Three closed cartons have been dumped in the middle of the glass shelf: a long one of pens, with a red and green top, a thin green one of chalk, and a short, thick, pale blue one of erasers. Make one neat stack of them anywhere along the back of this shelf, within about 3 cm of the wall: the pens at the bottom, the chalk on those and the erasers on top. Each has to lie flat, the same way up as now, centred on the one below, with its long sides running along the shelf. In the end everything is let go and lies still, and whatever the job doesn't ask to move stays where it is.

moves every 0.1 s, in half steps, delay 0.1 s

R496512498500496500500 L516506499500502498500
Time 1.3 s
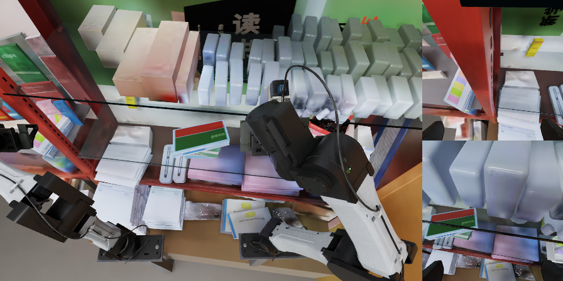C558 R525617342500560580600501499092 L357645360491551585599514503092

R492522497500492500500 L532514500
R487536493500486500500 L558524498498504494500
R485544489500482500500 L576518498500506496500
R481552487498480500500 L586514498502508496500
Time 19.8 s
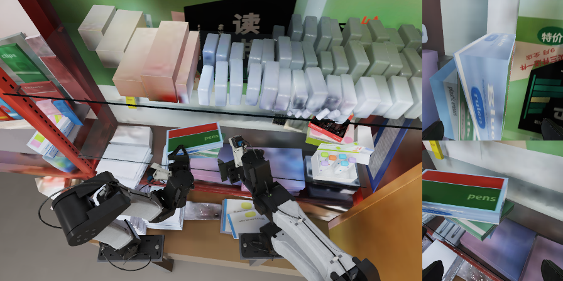C558 R508684357466551579593505537092 L472696366498532595501405532092

R516540495491506493500 L494508496
R516540495491506493500 L494508496
R516540495493506492500 L492508499
R516538495493506492500 L492508499
R516540495491506493500 L494508498
R516538495493506492500 L494508498
R516536495493506492500 L494508498
R516538495493506492500 L494508498
R516538495493506492500 L494508498
R516538495491506493500 L494508498
R516538495491506493500 L494506498
R516538495493506492500 L494506498
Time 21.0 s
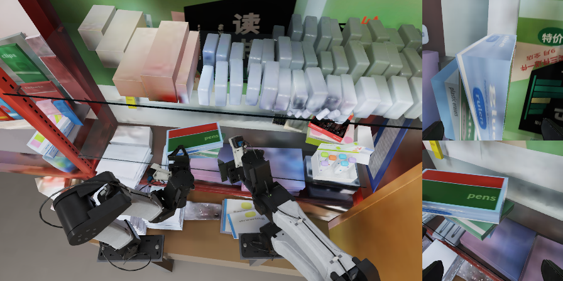C558 R508684357466551579593505537092 L472696366497532595501405532092

R516536497493506492500 L494506498
R516538497493506492500 L494506498
R516536495493506492500 L491506509498498502500
R516536495493506492500 L485508519498500504500
R516536497493506492500 L482506529
R516538497493506492500 L483504535498502506500
R516536495493506492500 L492504527498504506500
R516536495493506492500 L496502524498506504500
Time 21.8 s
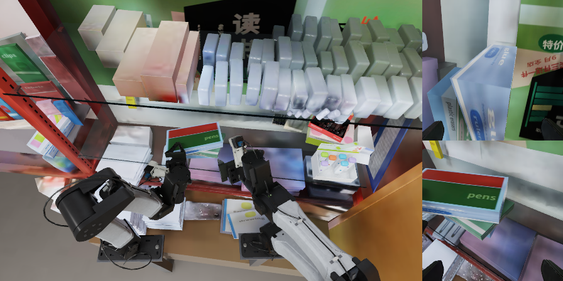C558 R508684357466551579593505537092 L468697371495533594501405533092

R516536497493506492500 L496502522498506504500
R516538497493506492500 L494500523
R516538497493506492500 L499500516
R516536495493506492500 L499500516
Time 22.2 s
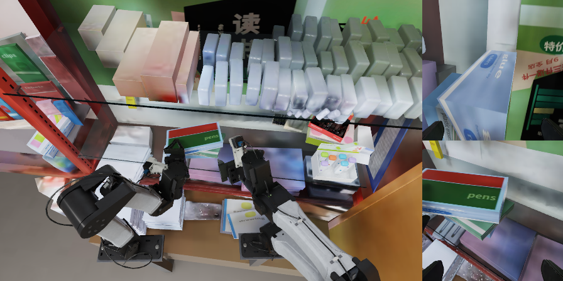C558 R508684357466551579593505537092 L467697374496533594503406533092

R516536495493506492500 L497500518
R516536497493506492500 L495500516
R516538497493506492500 L501496510502502500500
R516536495493506492500 L506492506504502498500
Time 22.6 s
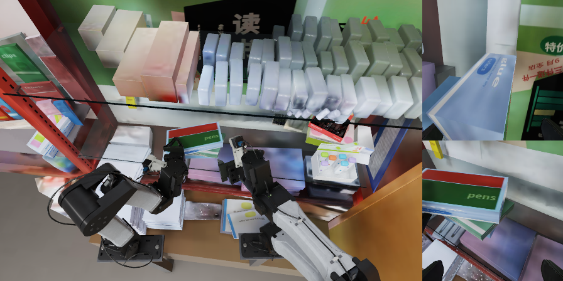C558 R508684357466551579593505537092 L467697375496533594503406533092

R516536495493506492500 L506494506
R516538497493506492500 L504496504
R516538497493506492500 L502498504
R516536495493506492500
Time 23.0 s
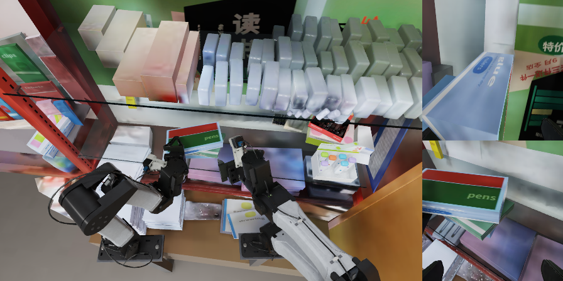C558 R508684357466551579593505537092 L467696376497532595501405532092

R516536495493506492500
R516538497493506492500
R516538497493506492500
R516536495493506492500
R516536495493506492500
R516538497493506492500
R516538497493506492500
R516538495493506492500
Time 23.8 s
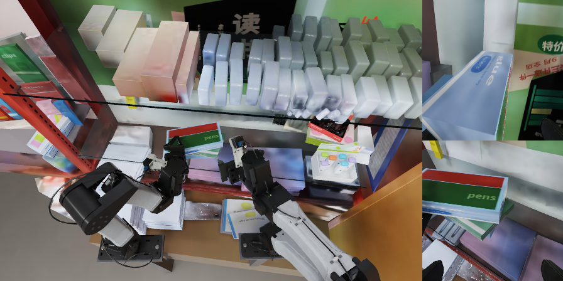C558 R508684357466551579593505537092 L468696376497532595502405532092

R516536495493506492500
R516538497493506492500
R516538497493506492500
R516538495493506492500
R516536495493506492500
R516538497493506492500
R516538497493506492500
R516536495493506492500
R516536495493506492500
R516536497493506492500
R516538497493506492500
R516538497493506492500
R516536495493506492500
R516536495493506492500 L498500500500500500460
R516538497493506492500 L498500500500500500460
R516538497493506492500 L498500500500500500460
